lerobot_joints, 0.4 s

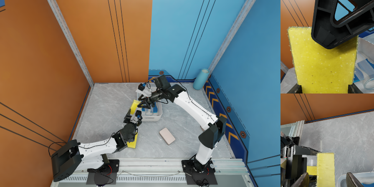R joints 37 105 107 -49 -45 -26, 298 70 295, -3 85 -52, 99 -6 -15, 55. L joints -58 68 25 42 -52 21, 281 105 229, 99 -10 -1, -10 -92 -38, 55. Camera -113 56 881, 64 1 -77, 1 -100 -1
{"right_j1.pos": 36.6, "right_j2.pos": 105.2, "right_j3.pos": 107.2, "right_j4.pos": -48.7, "right_j5.pos": -44.6, "right_j6.pos": -26.1, "right_grip.pos": 59, "left_j1.pos": -58.4, "left_j2.pos": 67.7, "left_j3.pos": 25.0, "left_j4.pos": 41.8, "left_j5.pos": -51.9, "left_j6.pos": 21.1, "left_grip.pos": 58}

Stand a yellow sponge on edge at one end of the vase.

{"right_j1.pos": 37.0, "right_j2.pos": 104.8, "right_j3.pos": 106.0, "right_j4.pos": -48.5, "right_j5.pos": -44.3, "right_j6.pos": -25.6, "right_grip.pos": 16, "left_j1.pos": -58.4, "left_j2.pos": 67.7, "left_j3.pos": 25.0, "left_j4.pos": 41.6, "left_j5.pos": -51.9, "left_j6.pos": 21.1, "left_grip.pos": 54}
